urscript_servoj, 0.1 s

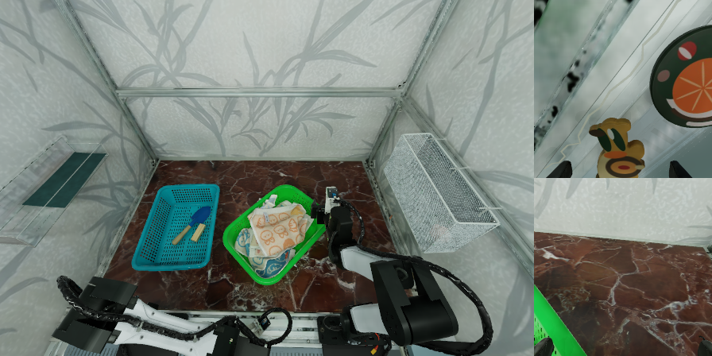R joints 9 83 23 42 12 -3, 391 -274 138, 96 -4 -29, -1 -99 11, 92. L joints -101 97 54 -47 0 -48, -53 41 19, 0 0 -100, -79 -61 0, 62. Camera -68 -66 820, 64 3 -77, 2 -100 -2
servoj([0.1621, 1.4419, 0.4090, 0.7412, 0.2122, -0.0599]) # right
rq_move(0) # right
servoj([-1.7575, 1.6870, 0.9495, -0.8142, -0.0028, -0.8394]) # left
rq_move(84) # left

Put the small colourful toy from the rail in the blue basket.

servoj([-1.7550, 1.6891, 0.9199, -0.7839, -0.0055, -0.8312]) # left
rq_move(97) # left
